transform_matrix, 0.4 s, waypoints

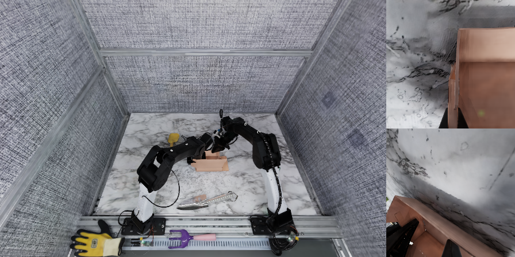R 391 -52 36, -24 59 -77, 0 -79 -61, 0. L 323 55 25, 18 1 -98, 0 -100 -1, 5. Camera -124 72 881, 64 0 -77, 0 -100 0
right matrix: 0.971 0.002 -0.238 0.391 0.147 -0.794 0.590 -0.052 -0.187 -0.608 -0.771 0.036; gripper: 0.000
left matrix: 0.983 -0.001 0.184 0.323 -0.003 -1.000 0.013 0.055 0.184 -0.014 -0.983 0.025; gripper: 0.005

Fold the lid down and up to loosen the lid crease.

right matrix: 0.972 0.006 -0.235 0.386 0.145 -0.800 0.582 -0.051 -0.184 -0.600 -0.779 0.036
left matrix: 0.983 0.000 0.184 0.323 -0.002 -1.000 0.013 0.055 0.184 -0.014 -0.983 0.025; gripper: 0.000
